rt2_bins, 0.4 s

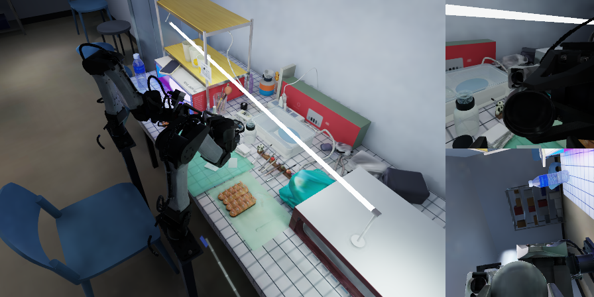R 288 -30 221, 5 100 4, -21 5 -98, 38. L 268 2 209, 72 -69 5, -69 -72 9, 55. Camera -133 -806 907, 39 60 -70, 84 -55 -1

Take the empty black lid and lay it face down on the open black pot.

0 129 133 125 120 118 127 166 106 157 125 135 138 133 104
